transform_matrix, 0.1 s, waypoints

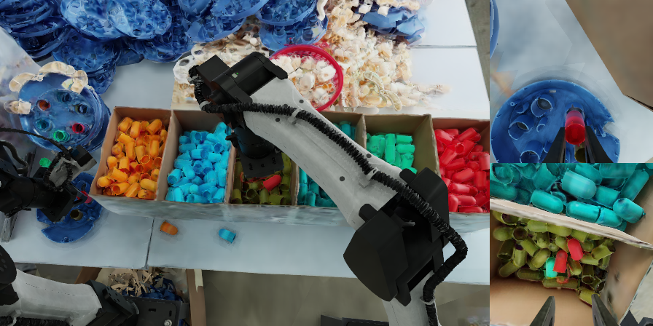R 293 15 177, -1 -11 -99, -95 -30 5, 35. L 232 415 62, 24 -19 -95, -57 -82 2, 18. Camera 60 1 777, 36 7 -93, 9 -99 -4
right matrix: 0.302 -0.953 -0.015 0.293 -0.948 -0.299 -0.108 0.015 0.099 0.047 -0.994 0.177; gripper: 0.035
left matrix: 0.784 -0.573 0.240 0.232 -0.540 -0.819 -0.193 0.415 0.307 0.022 -0.951 0.062; gripper: 0.018

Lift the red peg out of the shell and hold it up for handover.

right matrix: 0.302 -0.953 -0.015 0.291 -0.947 -0.298 -0.116 0.012 0.106 0.049 -0.993 0.186; gripper: 0.036
left matrix: 0.785 -0.567 0.251 0.234 -0.537 -0.824 -0.181 0.422 0.310 0.007 -0.951 0.078; gripper: 0.015
